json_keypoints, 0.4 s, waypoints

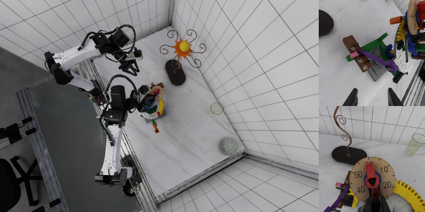R 329 30 289, 87 5 -49, 10 -99 8, 12. L 323 211 242, 32 -73 -60, -59 -65 48, 39. Camera 297 -149 976, 8 16 -98, 89 -45 0
{"right": {"points": [224.3, 24.1, 347.5, 327.0, 46.0, 287.3, 330.3, 14.2, 289.8]}, "left": {"points": [284.7, 298.5, 313.8, 305.5, 191.5, 255.6, 340.1, 229.7, 227.4]}}

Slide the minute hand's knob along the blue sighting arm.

{"right": {"points": [235.2, -0.4, 335.4, 336.9, 7.8, 271.4, 338.3, -11.9, 274.2]}, "left": {"points": [283.8, 297.5, 314.5, 305.5, 191.2, 255.4, 340.0, 229.7, 228.0]}}
